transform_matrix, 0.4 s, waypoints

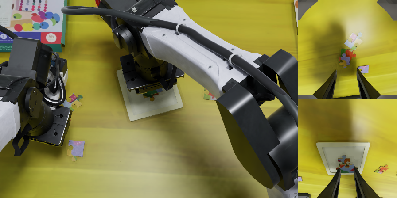R 293 4 33, -3 -3 -100, 26 -96 2, 29. L 208 195 34, 7 -3 -100, -25 -97 2, 45. Camera 1 0 853, 31 1 -95, 0 -100 -2
right matrix: 0.964 0.265 -0.031 0.293 0.264 -0.964 -0.030 0.004 -0.038 0.021 -0.999 0.033; gripper: 0.029
left matrix: 0.965 -0.254 0.068 0.208 -0.253 -0.967 -0.034 0.195 0.074 0.016 -0.997 0.034; gripper: 0.045

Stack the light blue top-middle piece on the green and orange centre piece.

right matrix: 0.965 0.264 -0.006 0.296 0.264 -0.965 -0.005 0.009 -0.007 0.003 -1.000 0.037; gripper: 0.023
left matrix: 0.964 -0.254 0.080 0.209 -0.251 -0.967 -0.040 0.195 0.088 0.018 -0.996 0.037; gripper: 0.046
